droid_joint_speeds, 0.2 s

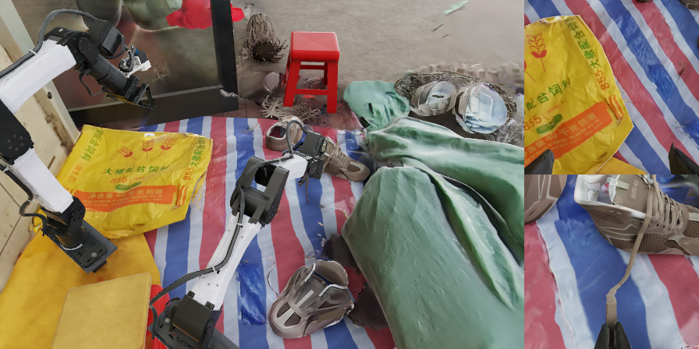R joints 7 155 123 -14 -6 -7, 660 -130 134, 67 20 -71, 29 -96 -1, 3. L joints 12 85 92 -70 12 2, 340 269 417, 48 -11 -87, 8 -98 17, 82. Camera -107 -495 969, 55 41 -72, 60 -80 0

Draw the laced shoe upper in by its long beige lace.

[0.05, -0.50, -0.50, 0.39, 0.14, 0.17, 1.00, -0.05, 0.22, -0.21, 0.45, 0.29, -0.28, 0.15]
